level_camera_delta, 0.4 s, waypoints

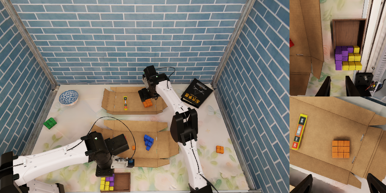R 29 775 642, -15 92 36, 93 1 37, 86. L -152 769 228, 1 100 0, 2 0 -100, 25. Camera 895, 0 77 64, 100 0 0

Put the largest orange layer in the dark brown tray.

R500511515503503501501 L499501498500500501499
